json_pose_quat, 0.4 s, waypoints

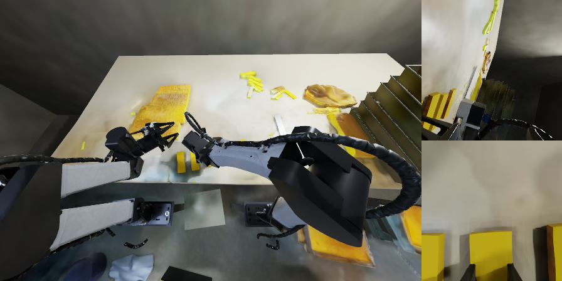R 260 14 17, 41 8 -91, 20 -98 1, 28. L 314 147 148, 64 -76 -12, 27 8 96, 58. Camera 45 -15 571, 46 1 -89, 0 -100 -1
{"right": {"position": [0.260, 0.014, 0.017], "rotation": [0.017, -0.972, -0.100, -0.210], "gripper": 0.028}, "left": {"position": [0.314, 0.147, 0.148], "rotation": [0.646, 0.664, 0.346, 0.144], "gripper": 0.058}}

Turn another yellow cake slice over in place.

{"right": {"position": [0.266, 0.018, 0.021], "rotation": [0.035, -0.969, -0.097, -0.223], "gripper": 0.051}, "left": {"position": [0.314, 0.147, 0.149], "rotation": [0.648, 0.662, 0.347, 0.146], "gripper": 0.060}}
